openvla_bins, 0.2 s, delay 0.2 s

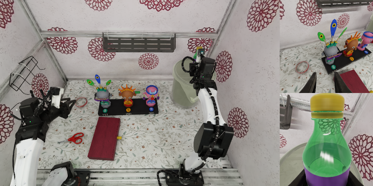R 340 -168 815, 22 -57 79, 96 -1 -28, 56. L -352 41 719, 36 -45 82, 92 29 -24, 30. Camera 887, 1 -64 -77

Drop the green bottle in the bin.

128 128 127 128 128 128 120 128 128 128 128 128 128 81
